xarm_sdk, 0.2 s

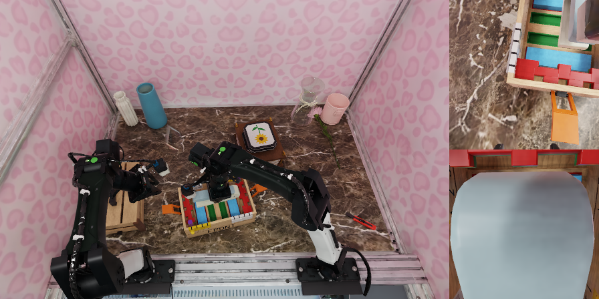R 215 62 131, -6 14 -99, 97 22 -2, 36. L 215 249 201, 20 -52 -83, -94 -35 -1, 32. Camera -136 20 940, 55 1 -83, -1 -100 -2
right.set_servo_cartesian([214.5, 62.2, 131.0, -178.6, -8.8, 102.6])
right.set_gripper_position(331)
left.set_servo_cartesian([215.3, 249.4, 201.1, -179.4, -33.9, -70.2])
left.set_gripper_position(296)

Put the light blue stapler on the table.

right.set_servo_cartesian([219.5, 34.9, 171.1, -179.7, -10.0, 96.5])
right.set_gripper_position(0)
left.set_servo_cartesian([183.0, 233.2, 191.4, -180.6, -29.6, -68.0])
left.set_gripper_position(295)
